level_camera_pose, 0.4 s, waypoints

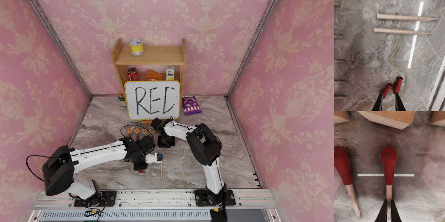R -7 860 403, 1 100 3, 100 -1 0, 5. L -127 810 272, 15 99 1, 9 0 -100, 18. Camera 874, 0 78 63, 100 1 0
R498715351501600503600499500005 L468703318515599501509500400018

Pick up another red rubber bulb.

R498715351501600503600499500000 L465708314499600500482499402017
